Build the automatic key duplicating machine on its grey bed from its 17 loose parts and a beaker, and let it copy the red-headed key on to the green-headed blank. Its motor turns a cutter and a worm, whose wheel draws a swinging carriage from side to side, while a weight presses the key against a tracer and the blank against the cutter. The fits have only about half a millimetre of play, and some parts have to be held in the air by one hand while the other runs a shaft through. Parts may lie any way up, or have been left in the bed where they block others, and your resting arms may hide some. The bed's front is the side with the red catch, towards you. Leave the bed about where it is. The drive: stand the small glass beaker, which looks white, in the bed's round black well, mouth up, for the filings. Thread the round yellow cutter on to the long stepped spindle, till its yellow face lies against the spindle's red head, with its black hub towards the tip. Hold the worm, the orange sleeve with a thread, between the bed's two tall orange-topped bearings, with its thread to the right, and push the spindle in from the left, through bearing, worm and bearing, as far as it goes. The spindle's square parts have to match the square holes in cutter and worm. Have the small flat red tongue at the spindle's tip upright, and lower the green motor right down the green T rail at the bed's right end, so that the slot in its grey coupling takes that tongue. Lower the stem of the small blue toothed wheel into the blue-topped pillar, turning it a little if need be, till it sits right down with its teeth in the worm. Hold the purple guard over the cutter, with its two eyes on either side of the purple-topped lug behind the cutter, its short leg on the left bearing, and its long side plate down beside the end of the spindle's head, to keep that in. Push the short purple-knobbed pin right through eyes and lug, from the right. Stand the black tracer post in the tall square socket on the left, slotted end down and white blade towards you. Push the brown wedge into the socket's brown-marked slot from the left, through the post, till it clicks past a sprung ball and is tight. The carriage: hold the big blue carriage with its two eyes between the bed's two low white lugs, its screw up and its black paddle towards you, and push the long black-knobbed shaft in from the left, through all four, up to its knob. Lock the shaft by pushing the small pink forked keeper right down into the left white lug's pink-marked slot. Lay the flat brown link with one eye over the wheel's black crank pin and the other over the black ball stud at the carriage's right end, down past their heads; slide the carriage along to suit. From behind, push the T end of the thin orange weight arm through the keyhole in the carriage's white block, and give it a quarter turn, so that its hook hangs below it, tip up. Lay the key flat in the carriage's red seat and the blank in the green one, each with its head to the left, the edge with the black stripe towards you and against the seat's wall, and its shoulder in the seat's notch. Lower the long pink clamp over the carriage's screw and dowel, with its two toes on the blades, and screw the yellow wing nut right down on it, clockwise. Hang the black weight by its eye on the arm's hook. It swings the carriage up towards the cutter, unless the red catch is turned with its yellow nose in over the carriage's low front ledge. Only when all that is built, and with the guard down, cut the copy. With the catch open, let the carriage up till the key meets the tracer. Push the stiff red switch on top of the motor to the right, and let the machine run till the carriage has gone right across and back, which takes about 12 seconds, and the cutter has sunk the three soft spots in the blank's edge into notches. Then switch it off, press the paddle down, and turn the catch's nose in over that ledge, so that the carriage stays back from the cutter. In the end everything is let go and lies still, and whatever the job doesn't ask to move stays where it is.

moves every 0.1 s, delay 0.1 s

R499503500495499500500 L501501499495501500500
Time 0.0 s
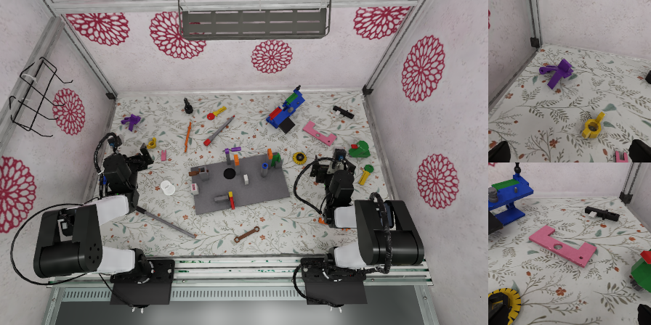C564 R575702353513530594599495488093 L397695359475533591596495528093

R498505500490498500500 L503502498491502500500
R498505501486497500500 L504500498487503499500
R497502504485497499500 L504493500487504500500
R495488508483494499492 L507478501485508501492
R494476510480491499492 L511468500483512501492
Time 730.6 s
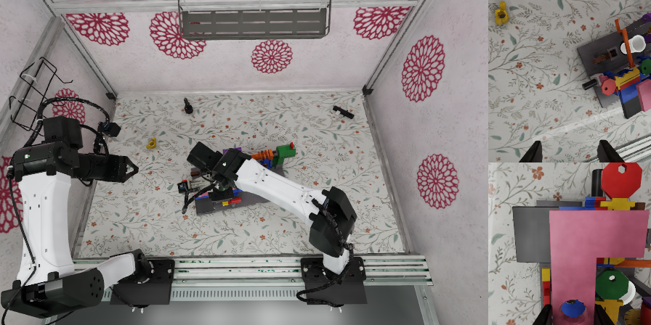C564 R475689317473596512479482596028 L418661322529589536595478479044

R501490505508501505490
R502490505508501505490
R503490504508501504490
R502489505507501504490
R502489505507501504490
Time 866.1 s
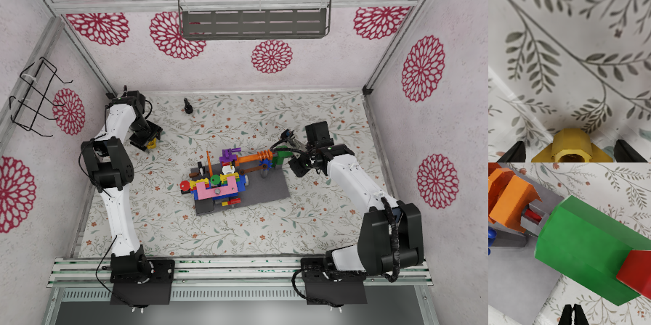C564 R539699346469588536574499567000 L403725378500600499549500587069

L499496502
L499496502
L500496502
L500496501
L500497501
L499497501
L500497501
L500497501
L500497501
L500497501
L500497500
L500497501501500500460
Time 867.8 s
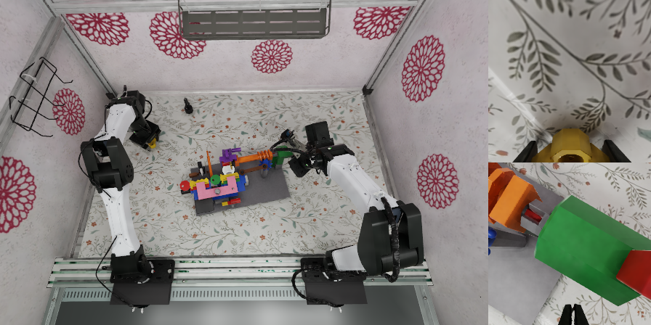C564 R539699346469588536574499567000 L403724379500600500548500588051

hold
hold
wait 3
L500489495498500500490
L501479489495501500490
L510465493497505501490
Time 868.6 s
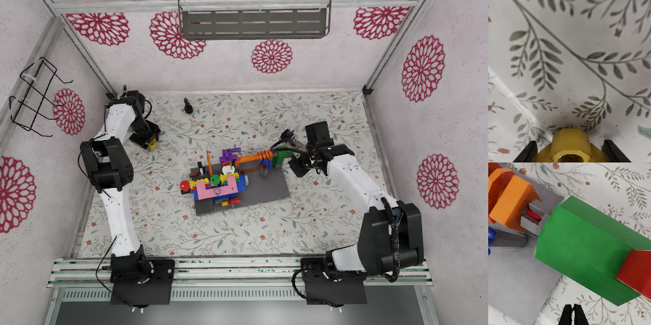C564 R539699346469588536574499567000 L403724378500600499548501588051

L520454498500509502490
L535451497501515503490
L548453492501520504490
L553459485500523504490
L552463481500523505490
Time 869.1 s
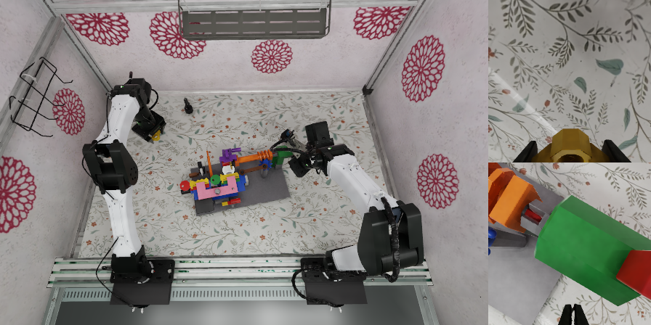C564 R539699346469588536574499567000 L415707378499600502560499580051

L543470480500521505490
L536477479499519505490
L530483480498517506490
L529486480499517506490
L530487478499518506490
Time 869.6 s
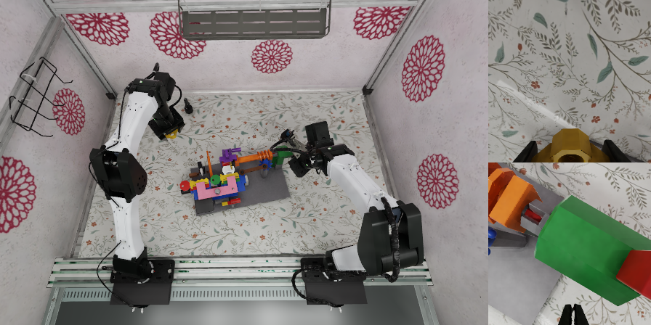C564 R539699346469588536574499567000 L434694371497600505578499563051

L530485478500518505490
L529484478501518505490
L528485477501518505490
L526488477501517505490
L526489476501518505490
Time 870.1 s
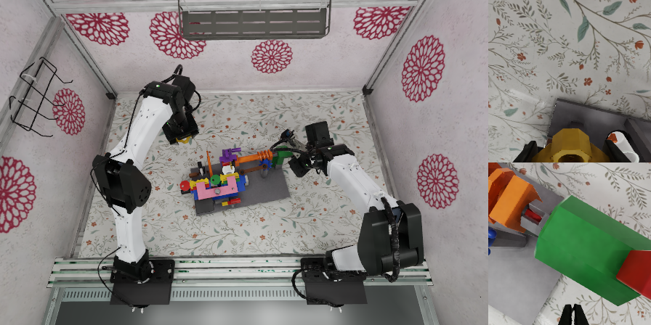C564 R539699346469588536574499567000 L448687362495600508590501544051

L526489475501518506490
L523490477501517505490
L523491476502517505490
L522492473502518506490
L519494476502517505490
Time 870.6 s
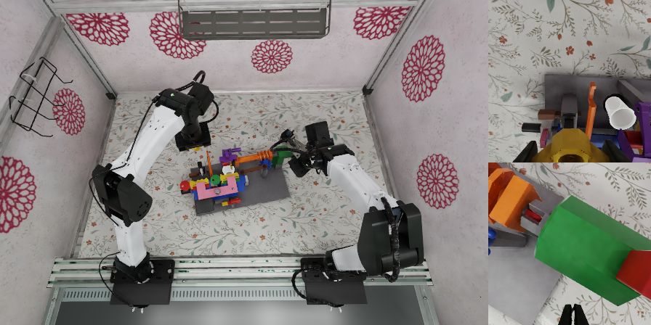C564 R539699346469588536574499567000 L459682351494599511597503524051

L521494476503518505490
L520495474504519505490
L517497479504516505490
L519497477505518504490
L520498476505519504490
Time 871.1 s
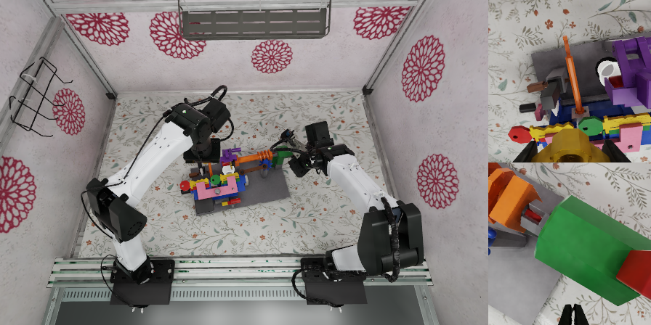C564 R539699346469588536574499567000 L468678338494599515600506501051

L515501480504516504490
L518503478505517503490
L518507477507518502490
L514508483506515502490
L514511485506514501490
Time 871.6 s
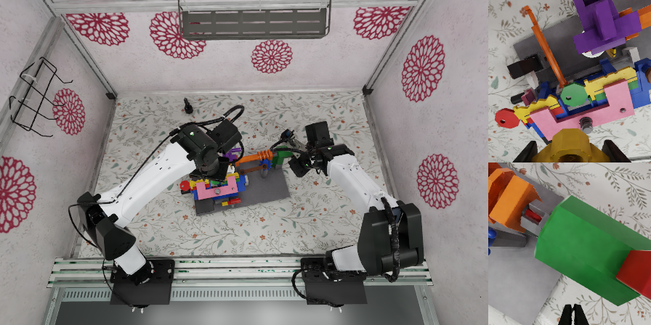C564 R539699346469588536574499567000 L474679324495598519598509480051

L511515492505511501490
L508519492504509502490
L509517493504508501490
L509510499505506500490
L505509502504504501490
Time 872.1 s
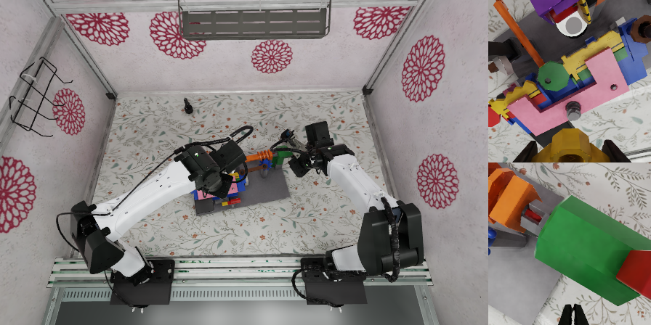C564 R539699346469588536574499567000 L476684317497598522594510468051

L503509505503503502490
L501511504502502503490
L500512502501502503490
L500511502501502503490
L500511502501502503490
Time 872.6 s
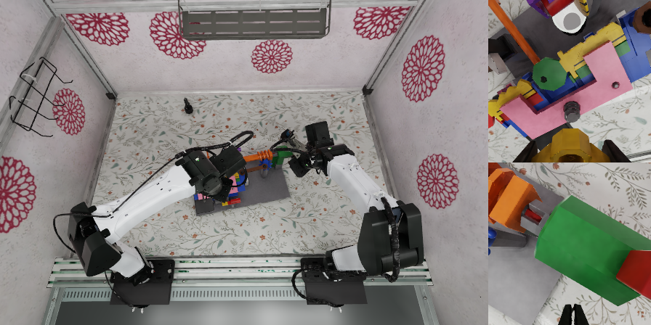C564 R539699346469588536574499567000 L476687316497598522594510467051

L501510502502502503490
L502507502502502502490
L502505503502502502490
L503503505502502501490
L502503505502502501490
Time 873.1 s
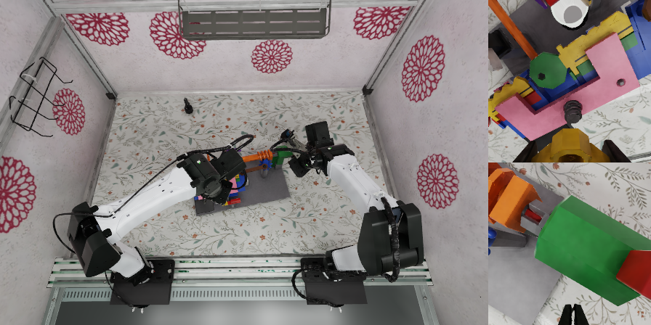C564 R539699346469588536574499567000 L475689315496598521594511466051

L502503504502502502490
L502503504502502502490
L502503504
L502503503
L501503502
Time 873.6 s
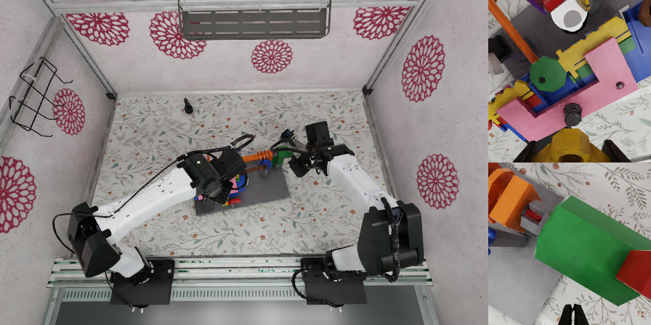C564 R539699346469588536574499567000 L476688316496597523593512465051

L501504501
L500504500
L500504500
L500503500
L500502500
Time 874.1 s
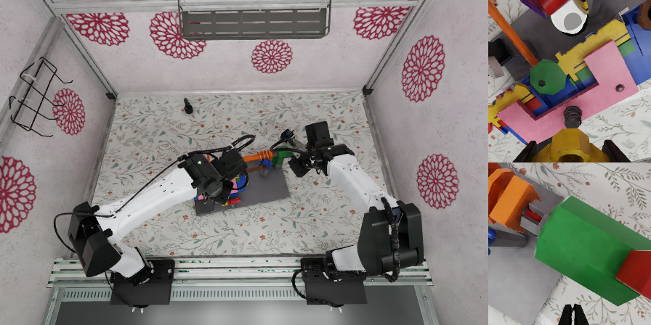C564 R539699346469588536574499567000 L476689316496597524593513465051

hold
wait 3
R500500503
R500500505
R500500507
R500502506
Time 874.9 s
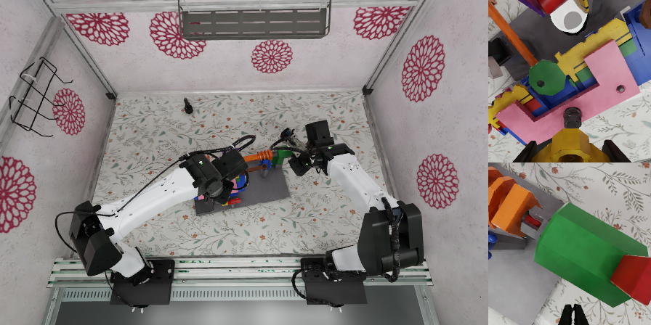C564 R539698347468587537574499567000 L476689316495597524593513465051

R500505506498499500500
R500508505
R500510502497499500500
R500510500497499500500
R500510500497499500500
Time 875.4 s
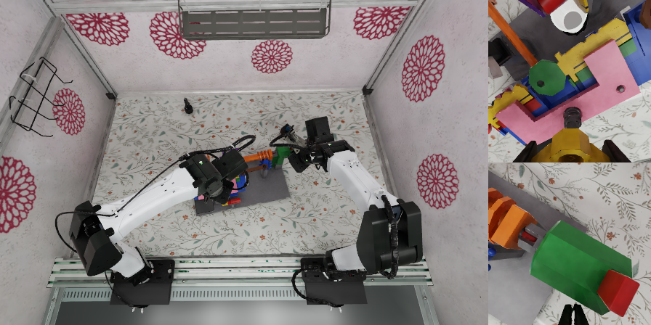C564 R538696350468587538574498567000 L476689316495597524593513465051

R500510500497499500500
R500510500497499500500
R500510500497499500500
R500509500
R500506501
hold
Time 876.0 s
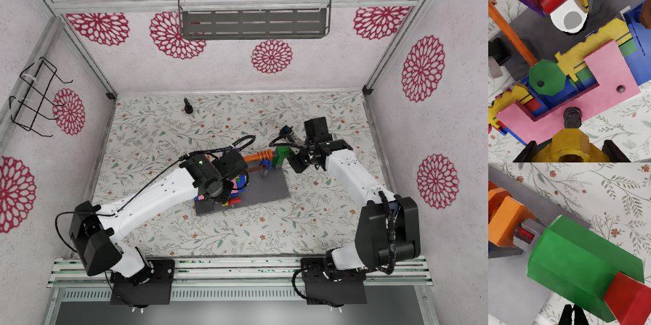C564 R538699349468588535574499568000 L476689316495597524593513465051

R500498501
R500498501
R500498501
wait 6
L501502502
L502504504500499499490
L502505505
L502508504
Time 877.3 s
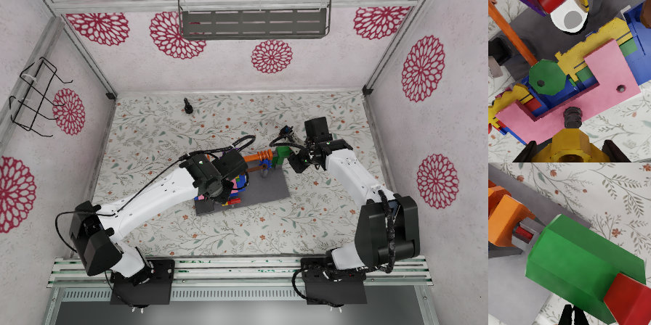C564 R538699349468588535573500568000 L476690316495597523593513465051

L501510503500499500490
L500509502
L499509501
L498509500
L497508500
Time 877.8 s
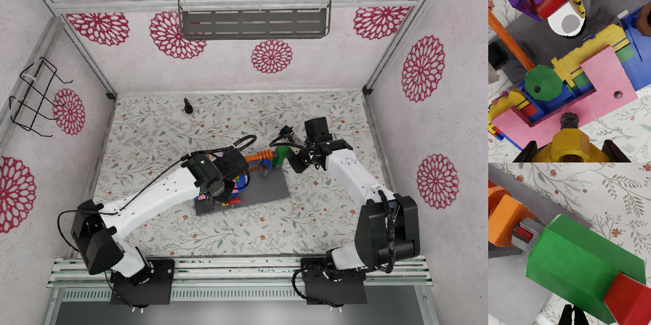C564 R538699349468588535573500568000 L477690317496597524593513465051

L497508500
L497508500
L498506500
L499503501
L499502501
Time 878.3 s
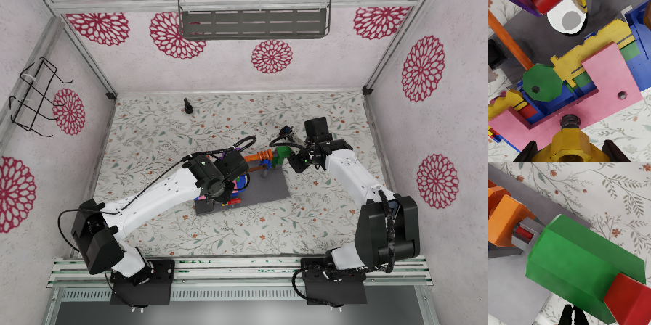C564 R538699349468588535573500568000 L476692317495597523593513465051

hold
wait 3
L500501500
L500502501
L500503501
L500504501
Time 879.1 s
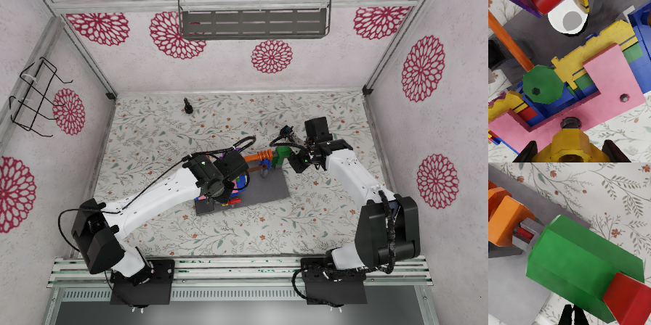C564 R538699349468588535573500568000 L476693317495597523593513465051

L501504501
L501505502
L500505502
L499507501
L500505502
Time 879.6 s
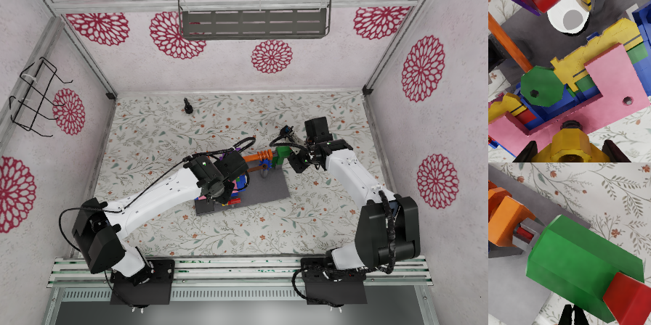C564 R538698349468588535573500568000 L476694317495597523593513465051

L500503501
hold
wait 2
L500501501500492498490
L501502501500484496490
L500502501501477494490
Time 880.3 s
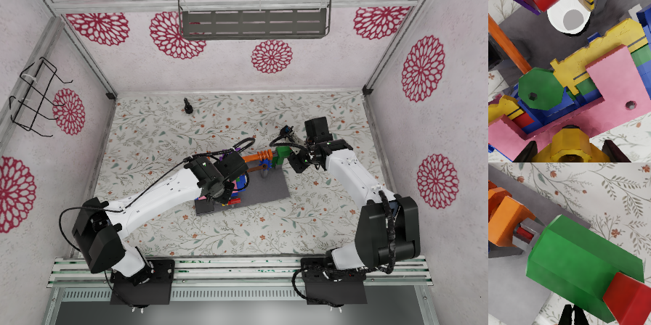C564 R538698349468588535573500568000 L476695318495597523594513468051

L500503501501474493490
L500503501501472493490
L500503501501471493490
L500503501501470492490
L500503501501470492490
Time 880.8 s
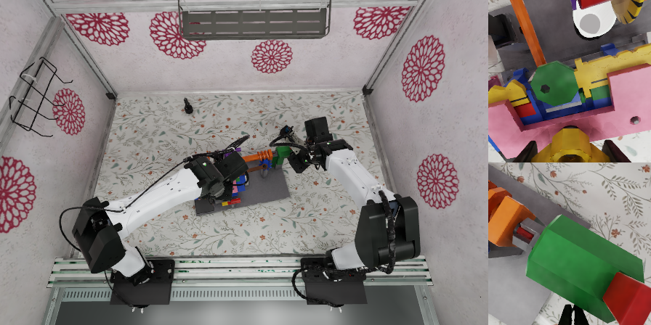C564 R538698349468588535573500568000 L476695318495597523600506497051

L500503501501470492490
L499503501501470492490
L499501501501473493490
L499501501501475494490
L499501501500481495490
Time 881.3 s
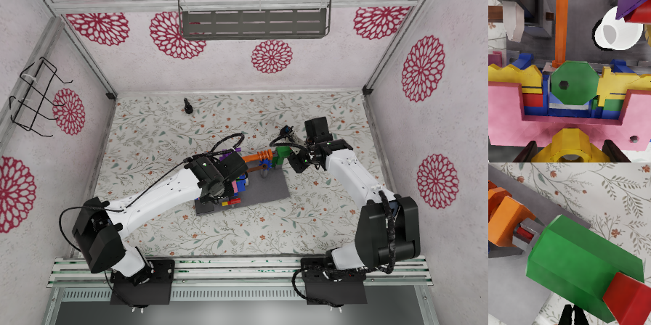C564 R538698349468588535573500568000 L476696318495597523595498530051

L499501501500485496490
L499501501500490498490
L499501501500494499490
L499501501500496499490
hold
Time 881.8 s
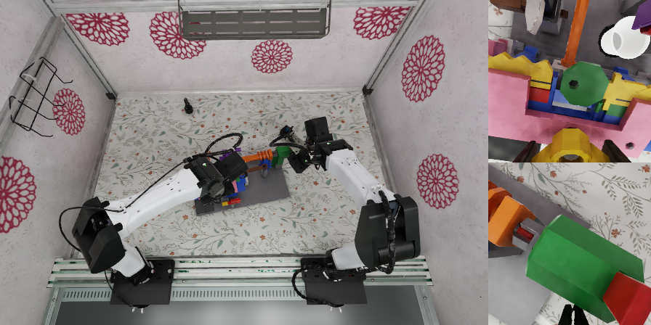C564 R538698349468588535573500568000 L476696318495597523590494542051

hold
hold
hold
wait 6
L499501501499506502490
L499501501499514504490
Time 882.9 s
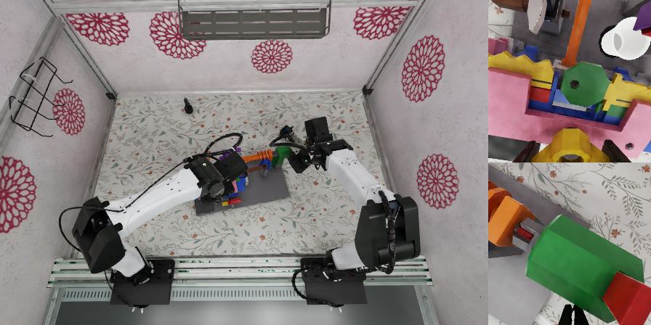C564 R538698349468588535573500568000 L476696318495597523590494543051

L499501501499521505490
L499502501499525507490
L499502501499527507490
L499502501499528508490
L499502500499529508490
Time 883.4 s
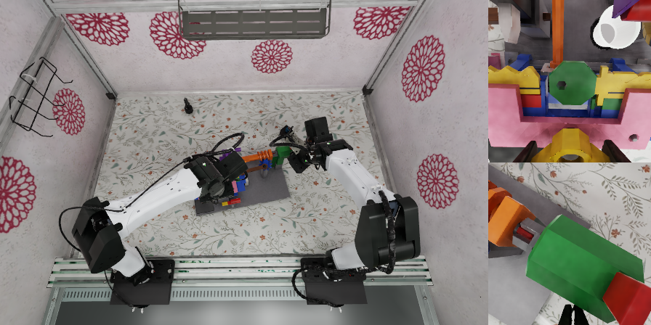C564 R538698349468588535573500568000 L476696318496597523598499522051

L500502500499530508490
L500502500499530508490
L500502500499530508490
L500502500499530508490
L500502500499530508490
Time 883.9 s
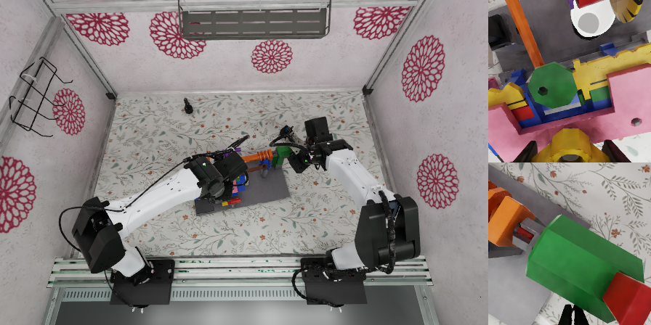C564 R538698349468588535573500568000 L476696318496597523599507489051

L501502500499529508490
L500502500499529508490
L501501500499526507490
L501502500499523507490
L501501500500518505490
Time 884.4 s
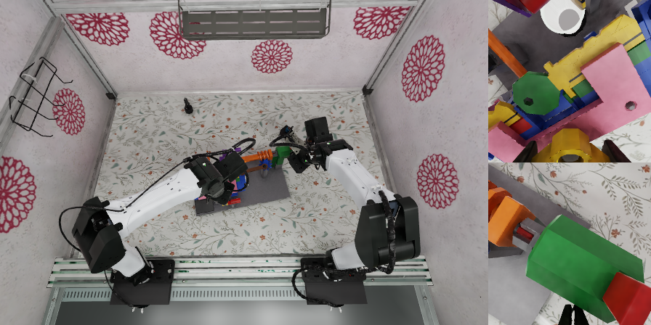C564 R538698349468588535573500568000 L476696318495597523590514459051

L501501500500514504490
L501501500500510503490
L501501500500507503490
L501501500500504502490
L501501500500503502490
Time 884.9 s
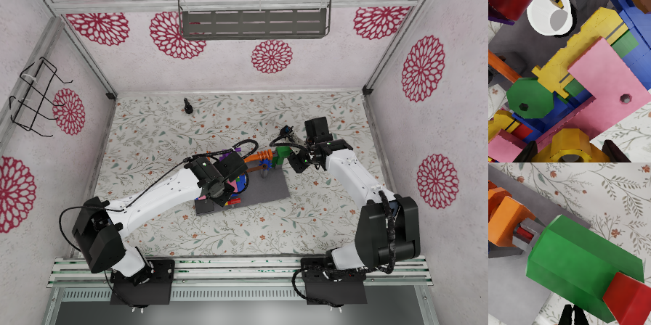C564 R538698349468588535573500568000 L476696318495597523584516448051

L501501500500503502490
hold
hold
hold
hold
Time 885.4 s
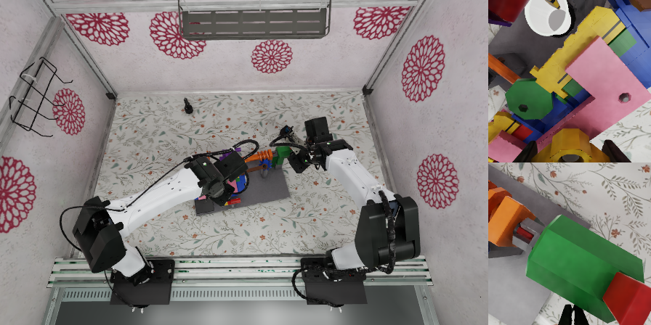C564 R538698349468588535573500568000 L476696318495597522583517446051

hold
hold
L499501502500507502490
L499501502500514503490
L499501502499520504490
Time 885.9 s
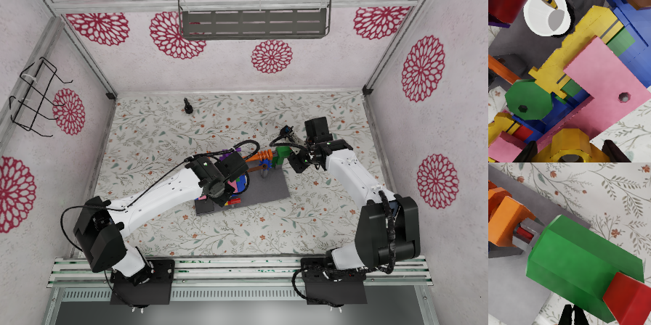C564 R538698349468588535573500568000 L476696318494597523580518443051

L500501501499524505490
L500501501499525506490
L500501502499526506490
L500501502499527506490
L500501502499527506490
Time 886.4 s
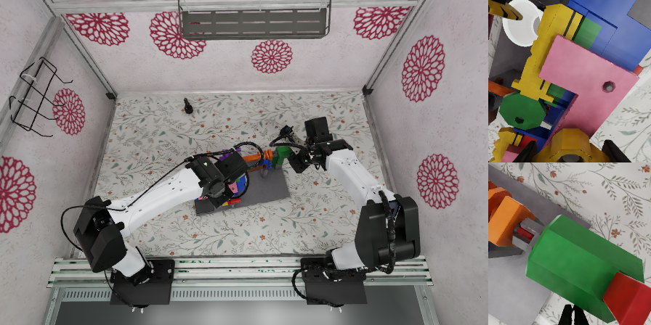C564 R538698349468588535573500568000 L476696318494597523560522423051

L501501501499528506490
L502501500499528506490
L502501500499528506490
L502501500499528506490
L502501500499528506490
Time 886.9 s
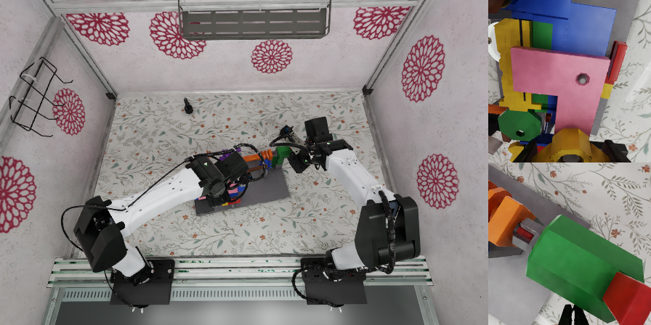C564 R538698349468588535573500568000 L476697318494597523529524407051

L502501500499528506490
L501501500499528506490
L501501501499528506490
L501501501499528505490
L501501500499527505490
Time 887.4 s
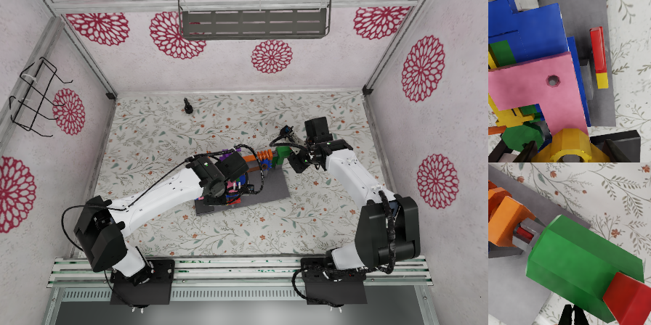C564 R538698349468588535573500568000 L475697318493597523495523403051

L502501500499527505490
L502501499499527505490
L502501499499524504490
L502501499499522504490
L502501499500516502490
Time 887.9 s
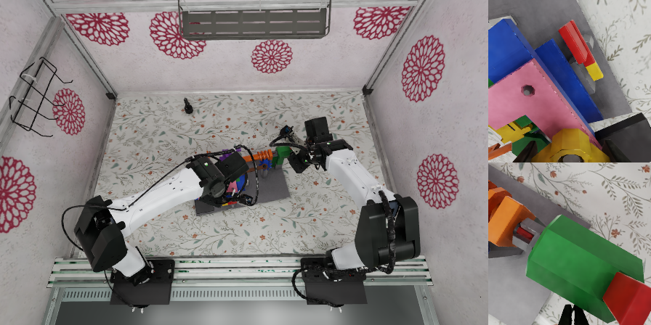C564 R538698349468588535573500568000 L475697318493597524464520409051

L501501499500512501490
L501501499500507500490
L501501499500504499490
hold
hold
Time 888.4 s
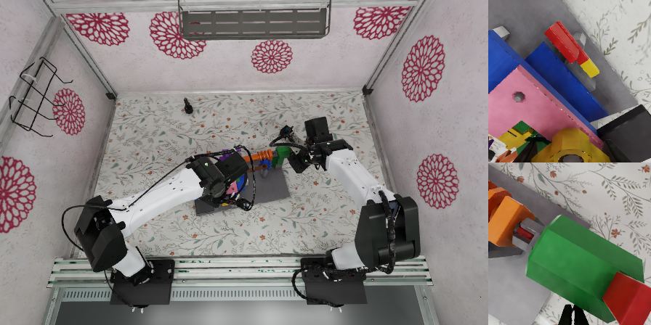C564 R538698349468588535573500568000 L475697318493597524452518414051

hold
L501501499
L501501499
L502501499
L502501498
L502501499
L502501499
L502501499
L502501499
L501501500500500499490
L500500501
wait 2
L500500500500500500514
L500500500500500500514
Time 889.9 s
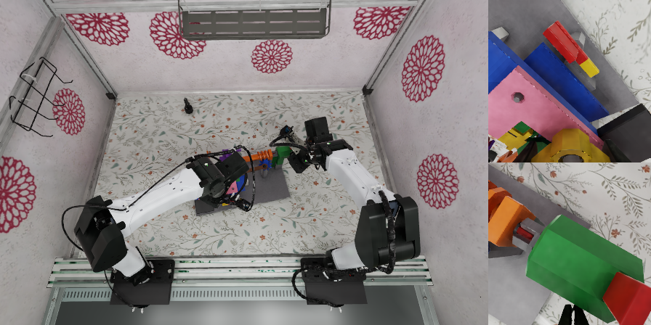C564 R538698349468588535573500568000 L475697318493597524451518415051

L500500500500500500513
L500498499
L499496499
L499496498
L498487493498499500500
L497478489498499502500
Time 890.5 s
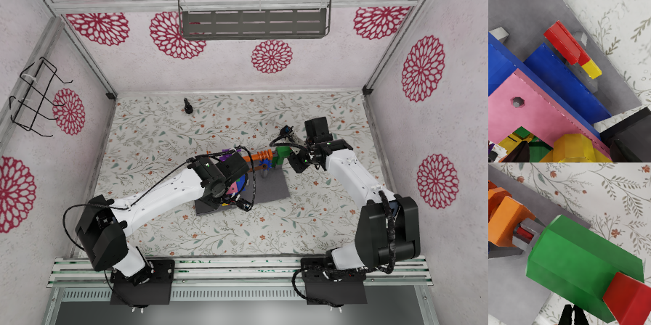C564 R538698349468588535573500568000 L475698319493597524451518415063

L499472489
L500469491
L498469487
L496467484498498501500
L498464491500493497500
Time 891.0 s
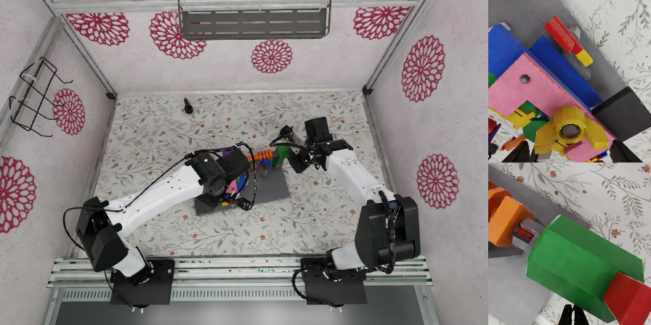C564 R538698349468588535573500568000 L475690317490597522451515414063

L501462498502488493500
L498470505503482492490
L495478509502479491490
L490486513502476491472
L489491515502474490477
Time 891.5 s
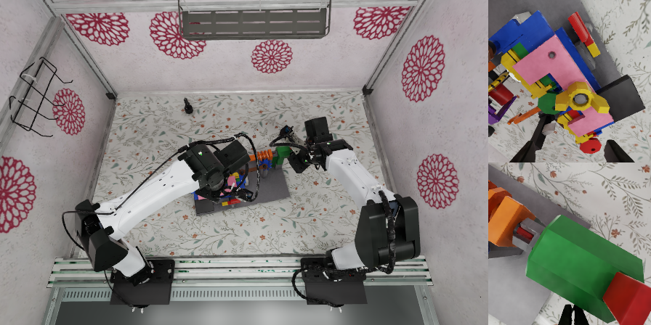C564 R538698349468588535573500568000 L475681319492597524465520408049

L491494516502474489465
L494497517502474488476
L495501519503474487479
L495506521503474487491
L495513519503479489500
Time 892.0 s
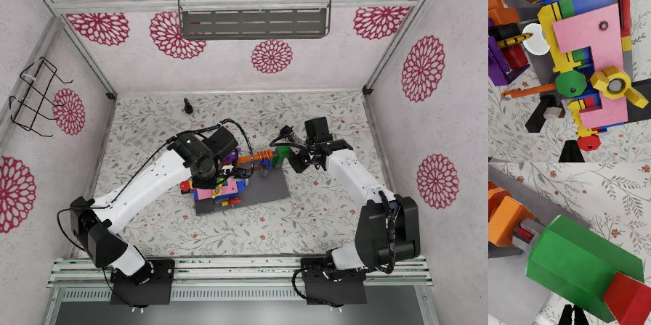C564 R538698349468588535573500568000 L469682326493597524497524403000

L497514517503484490500
L500514514503488491500
L503509511503492492500
L504506508502494494500
L504505504501496495500
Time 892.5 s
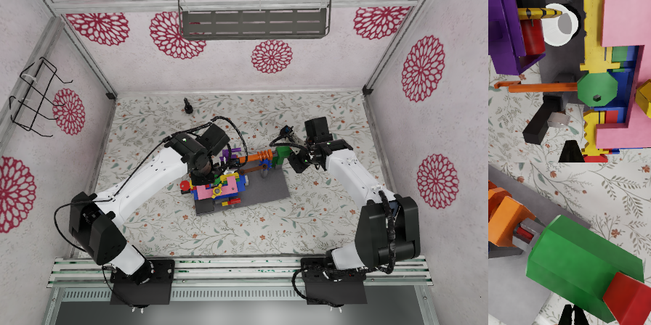C564 R538698349468588535573500568000 L466689332494597525516525405000

L503506501500497496500
L501509500499498497500
L501508500499498498500
L501508500
L502507500
